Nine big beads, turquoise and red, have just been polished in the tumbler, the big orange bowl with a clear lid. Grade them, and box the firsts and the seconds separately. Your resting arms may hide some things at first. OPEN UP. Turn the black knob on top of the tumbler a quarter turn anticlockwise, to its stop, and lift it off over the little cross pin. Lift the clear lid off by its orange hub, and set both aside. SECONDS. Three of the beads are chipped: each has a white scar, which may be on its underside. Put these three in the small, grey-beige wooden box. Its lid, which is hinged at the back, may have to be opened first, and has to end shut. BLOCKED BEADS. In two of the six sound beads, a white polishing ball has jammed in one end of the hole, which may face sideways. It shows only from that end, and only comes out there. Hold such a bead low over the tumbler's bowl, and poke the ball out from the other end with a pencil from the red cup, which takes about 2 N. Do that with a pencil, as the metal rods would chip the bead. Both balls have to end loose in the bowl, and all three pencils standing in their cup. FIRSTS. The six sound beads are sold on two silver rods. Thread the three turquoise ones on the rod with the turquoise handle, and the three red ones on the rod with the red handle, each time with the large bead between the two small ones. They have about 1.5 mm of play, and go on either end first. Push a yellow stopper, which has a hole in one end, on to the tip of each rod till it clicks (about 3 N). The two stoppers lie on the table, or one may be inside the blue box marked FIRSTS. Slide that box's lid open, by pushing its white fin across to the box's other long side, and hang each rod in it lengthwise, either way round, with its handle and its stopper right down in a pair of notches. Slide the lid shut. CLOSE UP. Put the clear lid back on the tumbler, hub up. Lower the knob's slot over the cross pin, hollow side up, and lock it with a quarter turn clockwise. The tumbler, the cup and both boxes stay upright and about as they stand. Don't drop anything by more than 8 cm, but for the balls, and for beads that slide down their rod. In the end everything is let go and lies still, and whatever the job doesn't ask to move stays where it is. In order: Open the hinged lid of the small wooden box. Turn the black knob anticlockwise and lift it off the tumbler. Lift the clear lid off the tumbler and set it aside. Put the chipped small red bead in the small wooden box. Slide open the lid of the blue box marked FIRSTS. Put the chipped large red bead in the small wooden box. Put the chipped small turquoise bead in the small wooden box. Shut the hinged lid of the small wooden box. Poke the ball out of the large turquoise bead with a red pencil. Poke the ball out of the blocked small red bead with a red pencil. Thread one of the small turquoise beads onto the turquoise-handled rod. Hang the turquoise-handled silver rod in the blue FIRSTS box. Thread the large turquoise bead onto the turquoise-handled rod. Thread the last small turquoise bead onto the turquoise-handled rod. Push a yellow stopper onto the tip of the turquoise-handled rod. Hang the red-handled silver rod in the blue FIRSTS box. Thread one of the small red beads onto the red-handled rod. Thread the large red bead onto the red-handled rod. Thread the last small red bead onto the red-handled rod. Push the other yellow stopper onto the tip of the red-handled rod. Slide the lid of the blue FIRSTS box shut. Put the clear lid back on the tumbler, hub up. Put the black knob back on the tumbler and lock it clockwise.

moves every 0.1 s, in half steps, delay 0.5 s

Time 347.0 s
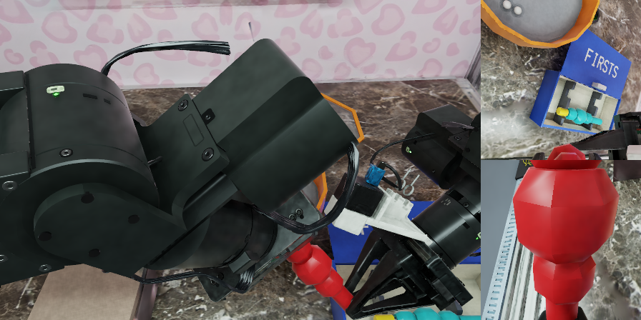C544 R528599300426557463486541590016 L510581309540577550574441533028

R650560544533498413490 L414472533500472500500
R653558543531498412490 L395478557501462498500
R656552547531500412490 L378482570503454499500
R658548551533500413490 L370490572501452503500
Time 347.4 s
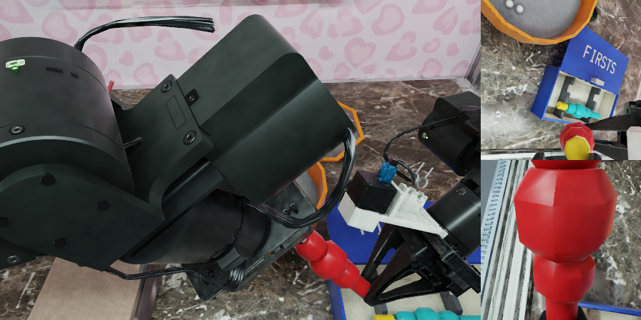C544 R535601305434569471489530595016 L508576307540578549574441533028

R659542554534502414490 L371496570501454503500
R657540553534502414490 L372498569498454503500
R643540537527506423490 L373498567499454502500
R632540524518508429490 L377494567499456502500
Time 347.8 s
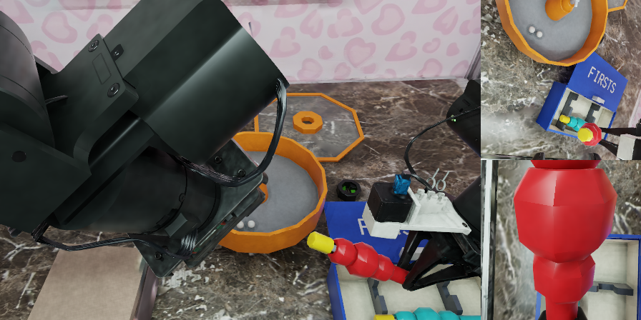C544 R549606312454587484494515599016 L497573312534577553568441543028

R603530510507510444490 L378494565499458502500
R580522498500510456490 L383492566500458500500
R567516493498510464490 L390492565500460500500
R562516490497510466490 L397490569500462500500
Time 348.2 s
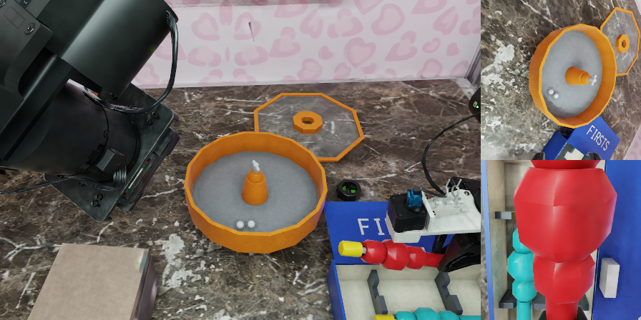C544 R563610320477597501495498600016 L477572326518577561553440560028

R562516490497510466490 L416484560503470499500
R562516490496510467490 L432480548504476498500
R562516490494510466490 L463480527504488498500
R562516490494510466490 L486480512504496498500
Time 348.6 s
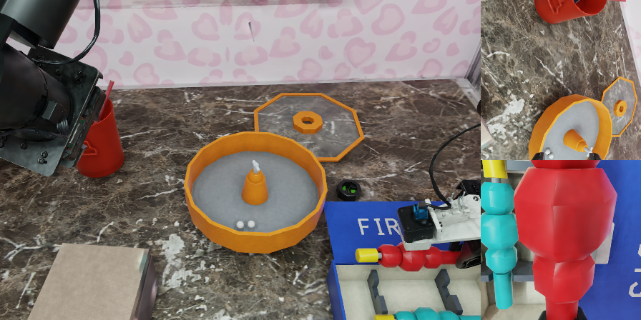C544 R569612323488599508495492600016 L455573338499578563535442573028

R556514491496510467490 L500480504
R548510493497508470490 L501482503
R541506496498506476490 L501480503
R533504499498506480490 L502482501
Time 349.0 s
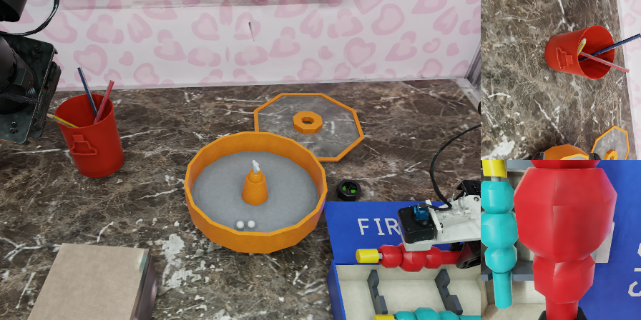C544 R569612322489599508495491599016 L441574348486579560520443580028

R526502499499504486490 L502486501
R517502498500502488490 L501494498
R510502499500500493490
R505502499
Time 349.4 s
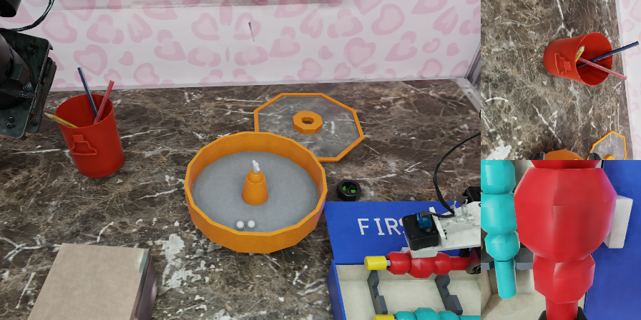C544 R573614321496600507496493600016 L440574349485578560518442580028

L498502496
L498502496
hold
hold
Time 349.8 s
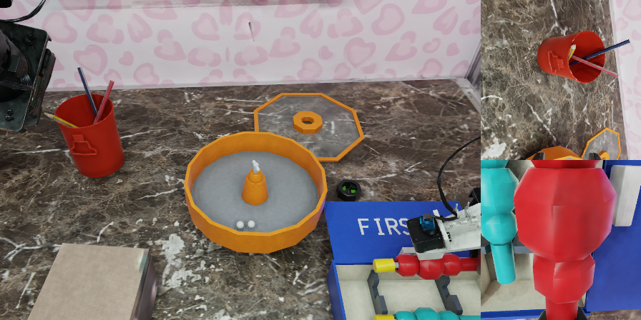C544 R576614321502600507498493600016 L440572349486577562518441578028

hold
hold
R497520505
R498538508502502501490
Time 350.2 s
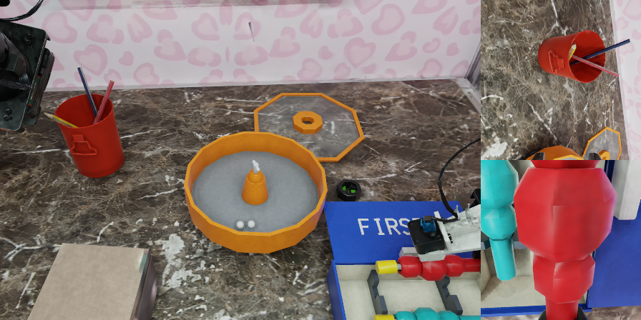C544 R577614321504600507498493600016 L440572349486578561519441579028

R496552507
R497548510
R498536515508502502490
R498528520508502502490
R496522519508502502490
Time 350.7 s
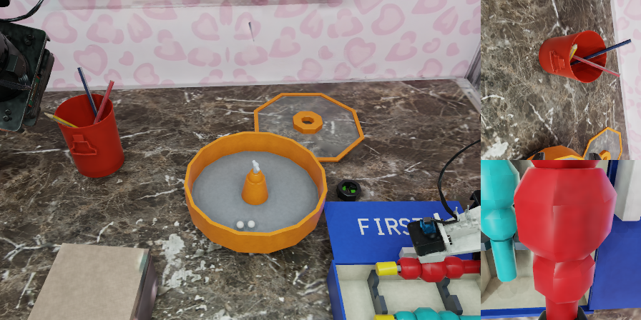C544 R577616321504600506498494600016 L440572349486578561519441579028

R495520516506500501490
R496516514506500501490
R497516510
R498516508
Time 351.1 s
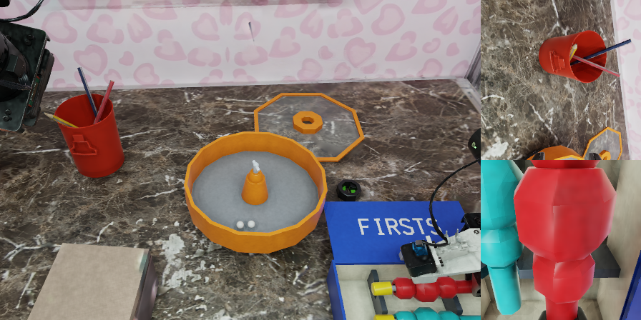C544 R577624319504600503498497600016 L440572349486578561519441579028

R500518504
R500516504
R498510503
R498504503
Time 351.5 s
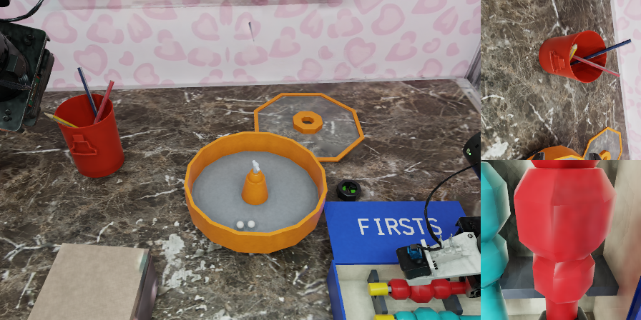C544 R577627320504600505498495600016 L440572349486578561519441579028

R499504502
R501504503
R501504503
R499504502
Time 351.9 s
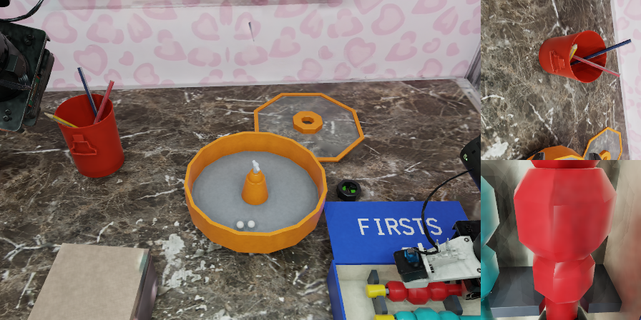C544 R577629321504600506498494600016 L440572349486578561519441579028

R499504502
R501504503
R501504498497500501514
R502504492496500500510
R501484487493500500507
R501458482493500500500
R500432488
R500410493500502500500
R494414499502502501507
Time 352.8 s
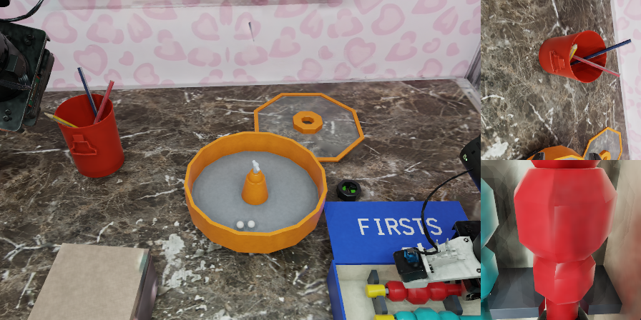C544 R577630321504600506498495600022 L440572349486578561519441579028

R488426500499504502507
R470440508496506502500
R451446516494504503500
R442452524493504505500
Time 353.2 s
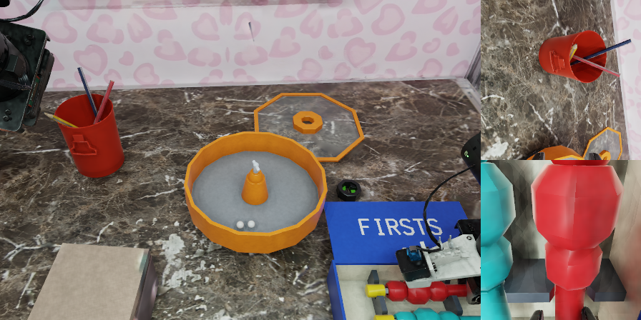C544 R577624320504600503498497600025 L440572349486578561519441579028

R445456523494504506500
R454460519495504504500
R460464513495502504500
R469468510495502504500
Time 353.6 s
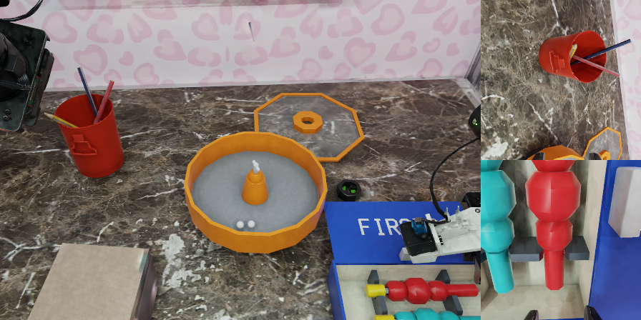C544 R575616322504600504499496600031 L440572349486578561519441579028

R473472507497502505500
R476474505
R476474505
R478474506
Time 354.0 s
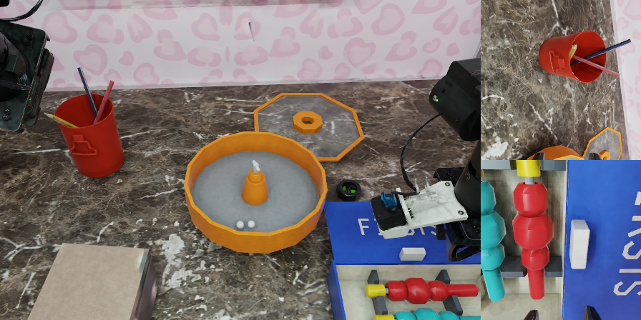C544 R566611327503600502498498600031 L440572349486578561519441579028

R478474506498502503500
R478476506
R482478503
R486480501
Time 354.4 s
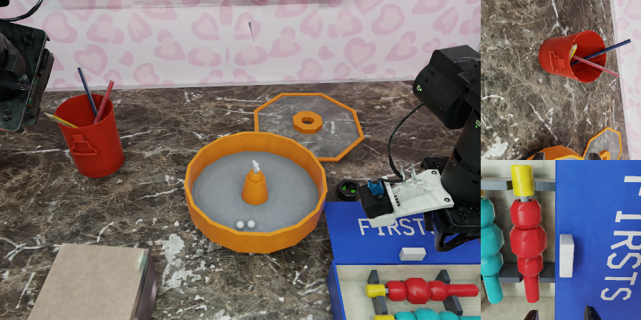C544 R563609329502600501498499600031 L440572349486578561519441579028

R489482498
R491482499
R491482499
R491482499
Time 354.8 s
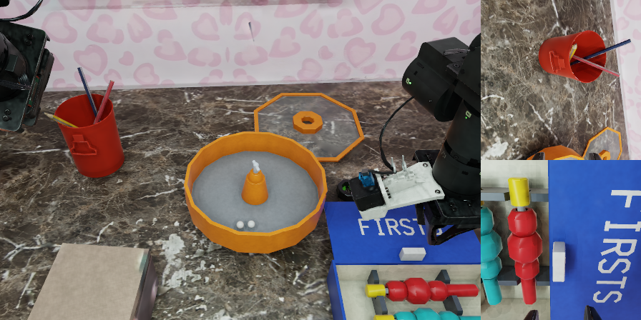C544 R561608330502600500498500600031 L440572349486578561519441579028

R494486499
R497492498
R499496497
hold
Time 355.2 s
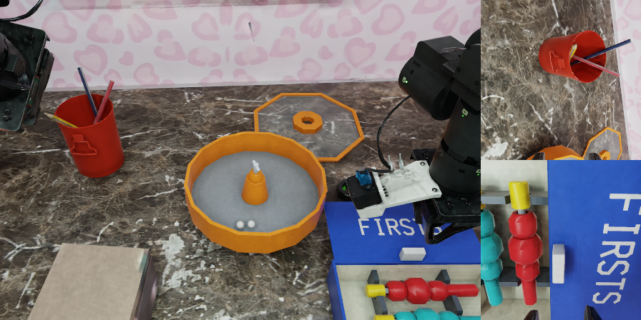C544 R560608330502600500498500600031 L440572349486578561519441579028

hold
hold
hold
R498520503
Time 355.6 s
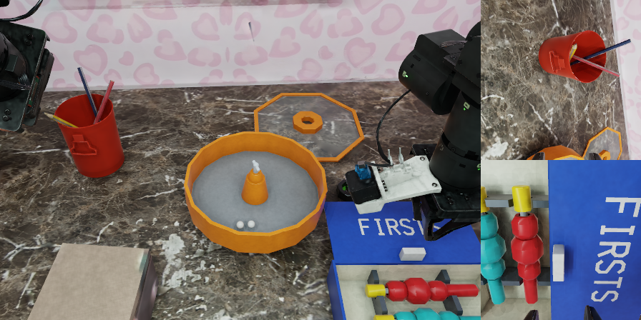C544 R559606330501600499499501600031 L440572349486578561519441579028

R496540507503500502500
R497542505
R498550499
R497546501500500500500
R498548499
R500542500
R501540498
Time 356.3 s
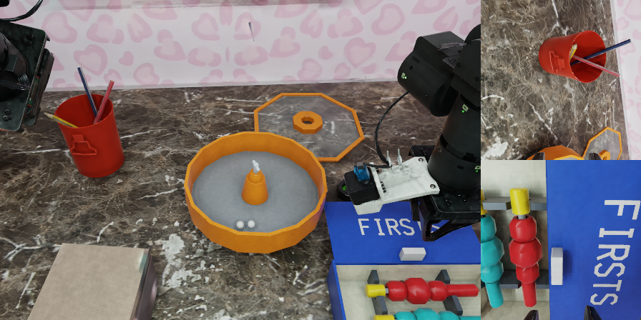C544 R559608330500600500499500600031 L440572349486578561519441579028

R500536500
R500534500
R500534500
R501534498
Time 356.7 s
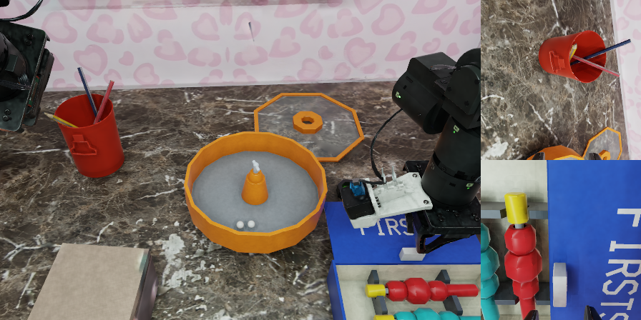C544 R559613330500600500499500600031 L440572349486578561519441579028

R502530497
R502524497
R502520497
R503518495
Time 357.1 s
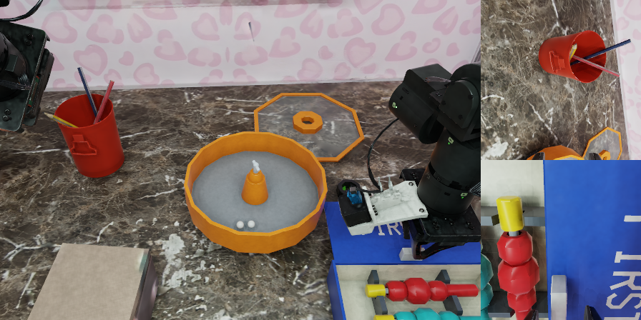C544 R559617330500600500499500600031 L440572349486578561519441579028

R504518493
R504518493
R504516493
R503514495
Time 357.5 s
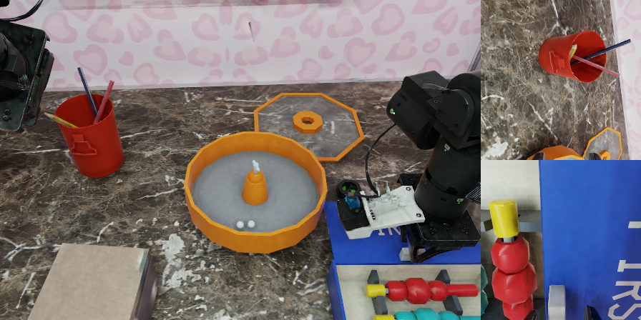C544 R558619330500600501499499600031 L440572349486578561519441579028

R501508498
hold
hold
hold
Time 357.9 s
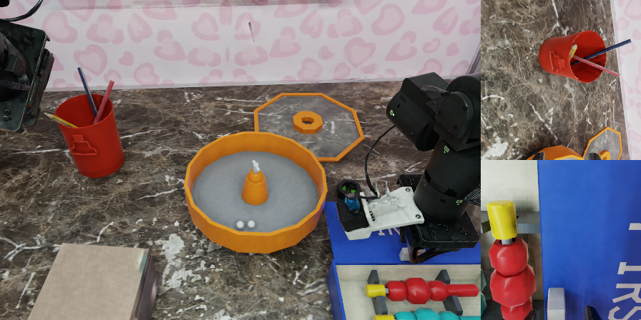C544 R559619330500600501499499600031 L440572349486578561519441579028

hold
hold
R501500487
R501500475
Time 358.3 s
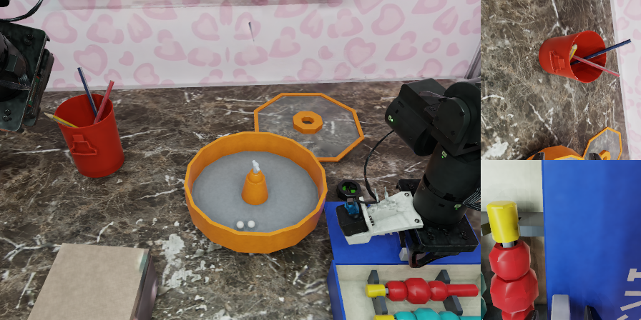C544 R559621330500600500499500600031 L440572349486578561519441579028

R502498462500502500500
R500492456
R499492442
R499492434
R500492428
R501492427
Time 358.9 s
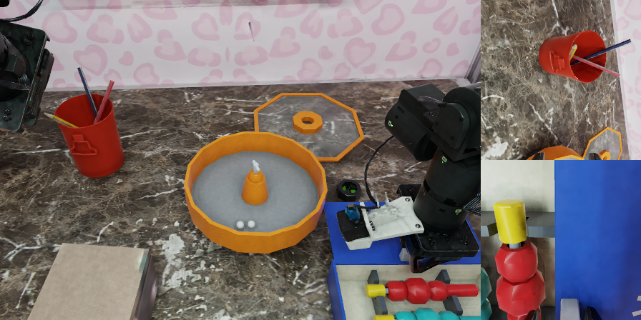C544 R559622328501600499499501600031 L440572349486578561519441579028

R503492448
R502492453
R504494458
R504494454498500499500
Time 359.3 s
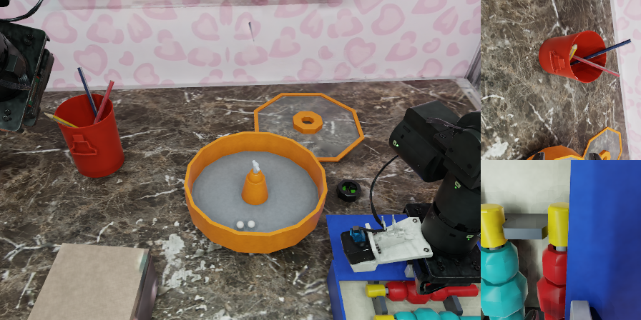C544 R559622319500600500498500600031 L440572349486578561519441579028

R505494464
R505494468
R505494473
R503494472
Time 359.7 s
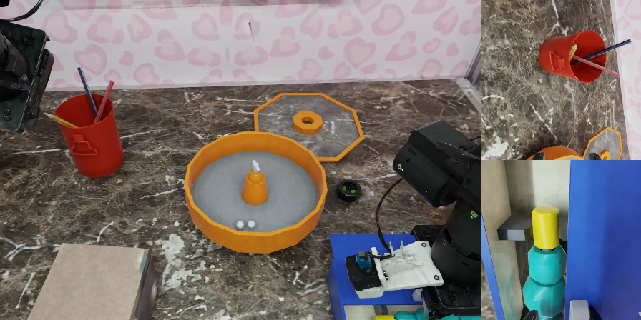C544 R558622311500600500498500600031 L440572349486578561519441579028

R504494477
R504494477
R504494477
R505494473
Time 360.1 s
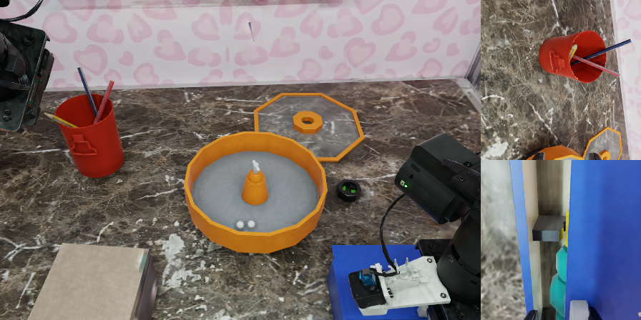C544 R558621307500600500498500600031 L440572349486578561519441579028

R505494480
R505494487
R505494491
R505496491
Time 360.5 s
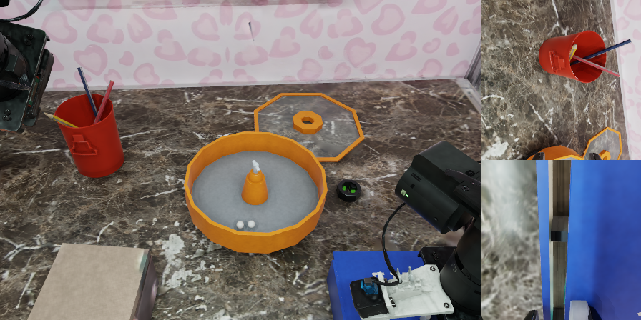C544 R558621304500600500498500600031 L440572349486578561519441579028

R505496491
R505496491
R504496493
R503498495
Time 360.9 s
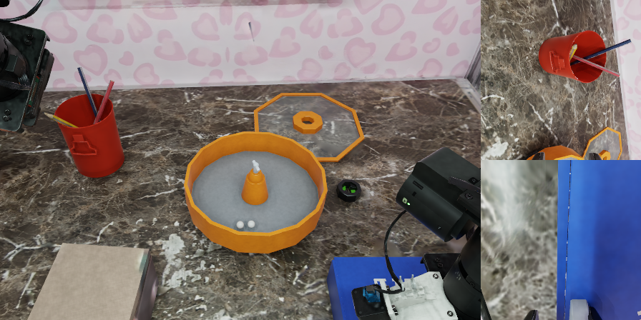C544 R558621302500600500498500600031 L440572349486578561519441579028

hold
hold
hold
hold
hold
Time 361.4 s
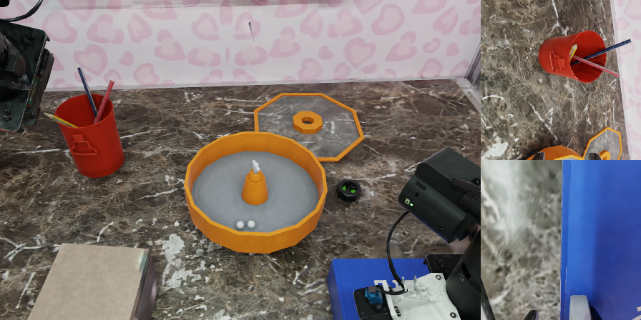C544 R559621302500600500498500600031 L440572349486578561519441579028

R504480498497500498500
R509460496493500496500
R504442505496500500500
R498432511501500503500
R487446534506504510540
R480460553509508517540
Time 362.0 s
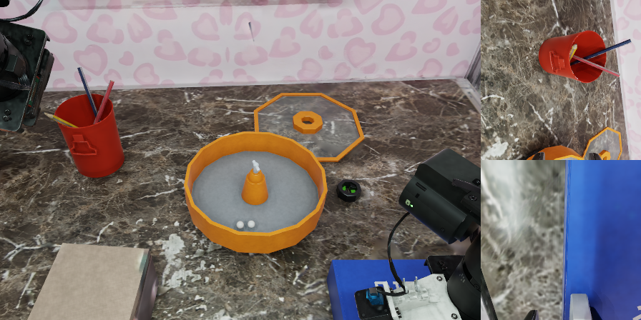C544 R559621301501600499498501600031 L440572349486578561519441579028

R475478594515520525528
R468492625520528533507
R466498656524536537500
R463498673528540540500
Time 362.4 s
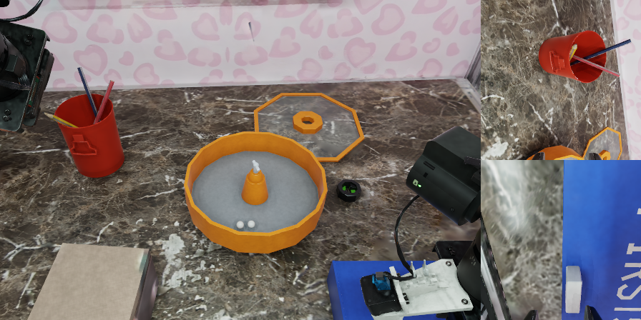C544 R559613302501600499499501600041 L440572349486578561519441579028

R463496682528540540500
R464496685527538537500
R465494683525536533500
R463494682524534530500
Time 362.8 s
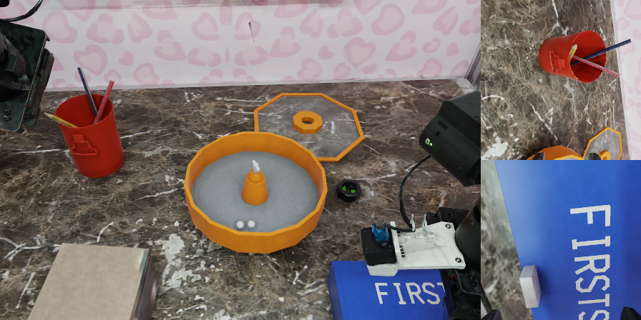C544 R558612312492600501514500599077 L440572349486578561519441579028

R464492680523532528500
R466492677522532527500
R467492675520532526500
R468494674518532525500
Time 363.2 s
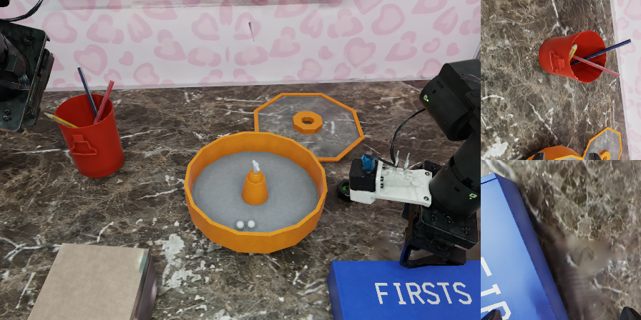C544 R555615334479597510535498594077 L440572349486578561519441579028

R467494671515528522500
R467496666513526521500
R463496662512524519500
R461498653509522517500
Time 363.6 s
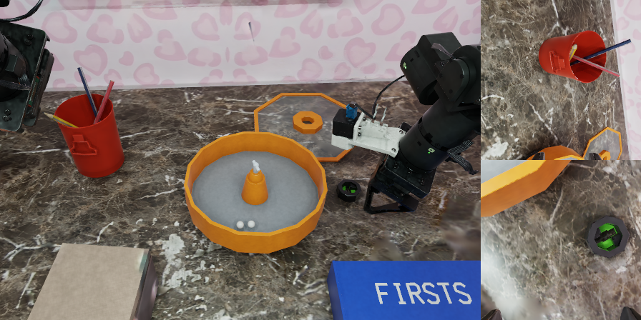C544 R551617357472594518549499587077 L440572349486578561519441579028

R458498647506520513500
R459500641505518512500
R459498625507512511500
R461496609511506509500
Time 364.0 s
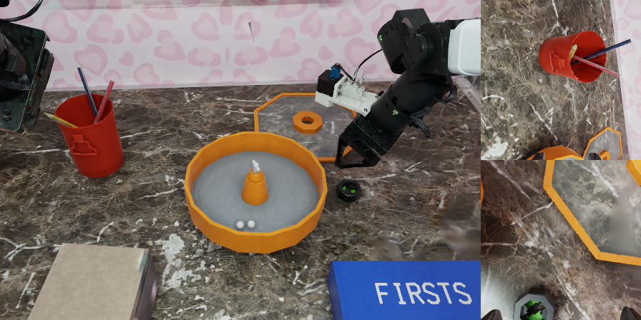C544 R545618381467591525560500580077 L440572349486578561519441579028

R475500566508504507500
R488504532504502505500
R496510507
R496506511
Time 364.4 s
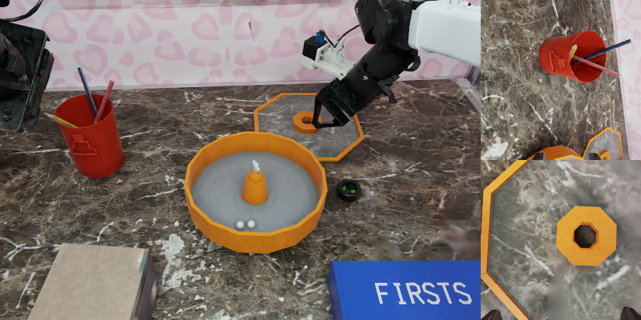C544 R540618405465588532568500573077 L440572349486578561519441579028

R495504516
R495504516505500503500
R494502518505500503500
R497502517505500503500
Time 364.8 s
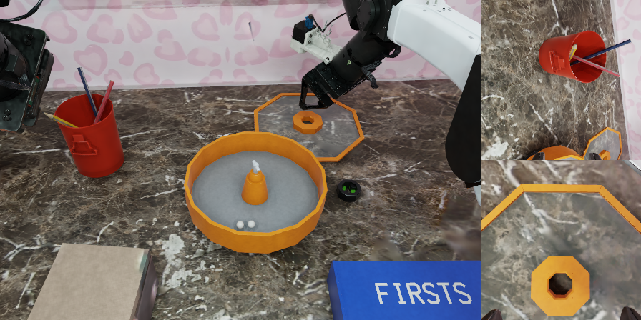C544 R536617414464586535570500572077 L440572349486578561519441579028

R498500515
R499498509
R501496505
R502496504
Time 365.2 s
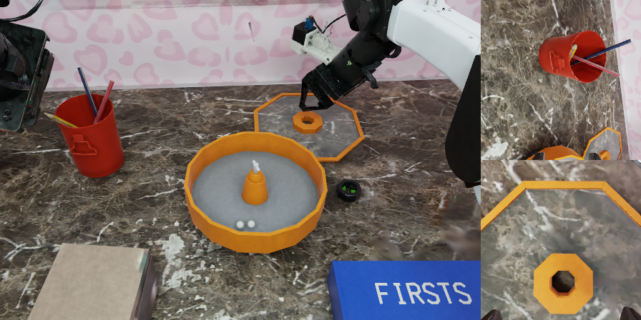C544 R536617414463586535570501572077 L440572349486578561519441579028

hold
hold
hold
R499514502503500499500
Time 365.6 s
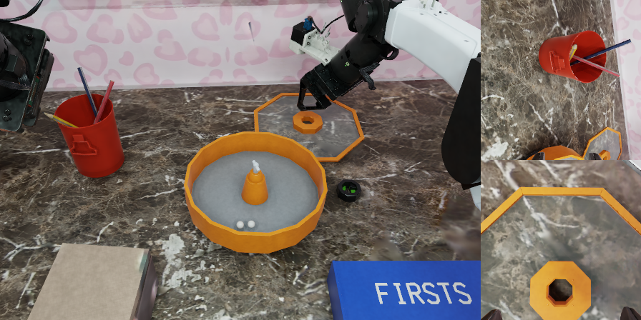C544 R535618416462585536570501572077 L440572349486578561519441579028

R497530505
R496546502
R497540501
R497530501
R497520501
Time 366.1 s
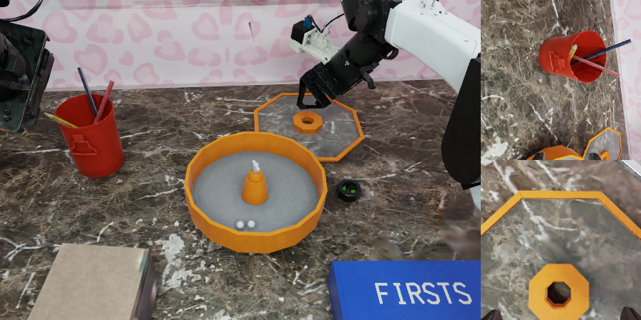C544 R535618416462585537570500572077 L440572349486578561519441579028

R497506505504500500500
R497502505
hold
R498506499
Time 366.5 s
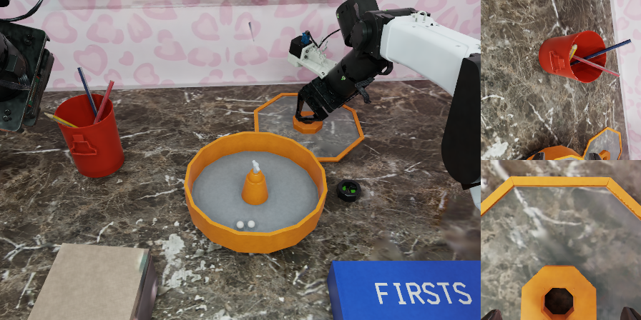C544 R535626416462586535570501572077 L440572349486578561519441579028

R498514496
R499522495
R500524493
R500520493
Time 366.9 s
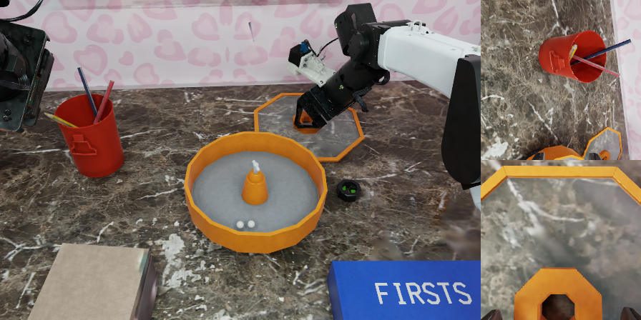C544 R535629416462585536570500572077 L440572349486578561519441579028

R500514493
R499510495
R499508495
R500510493
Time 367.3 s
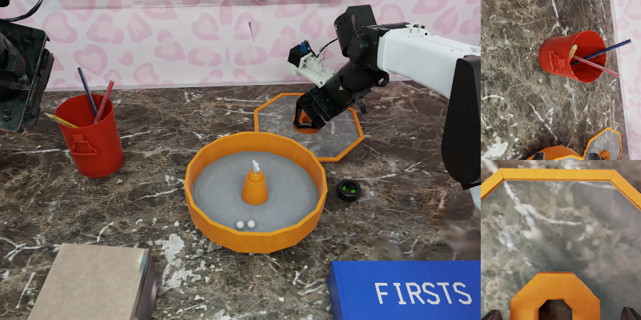C544 R535630417462585537570500572077 L440572349486578561519441579028

R500510493
R500508493
R499504495
hold
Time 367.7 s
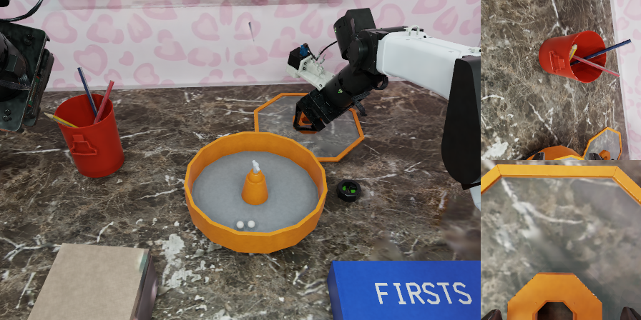C544 R535631417462584538570499572077 L440572349486578561519441579028

hold
hold
hold
hold
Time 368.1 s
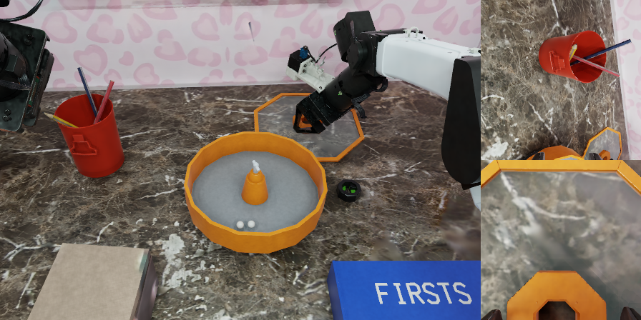C544 R535633416462585537570500572077 L440572349486578561519441579028

hold
hold
hold
R504498498498500499470
